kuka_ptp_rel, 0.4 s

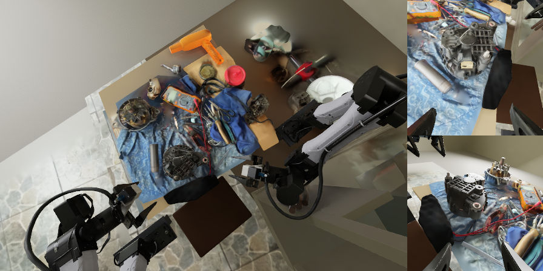R joints 107 93 38 17 63 26, 44 -25 116, 74 61 -29, 66 -74 14, 58. L joints -1 60 42 -69 52 76, 149 264 141, 3 -78 -62, -98 -13 12, 84. Camera 83 76 780, 16 -12 -98, -60 -80 0

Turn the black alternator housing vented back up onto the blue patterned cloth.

R: PTP_REL {A1 0.23, A2 -0.31, A3 0.14, A4 -0.26, A5 0.17, A6 -0.26}
R: GRIP(58.4)
L: PTP_REL {A1 0.18, A2 0.09, A3 0.23, A4 0.17, A5 -0.06, A6 0.58}
L: GRIP(83.2)
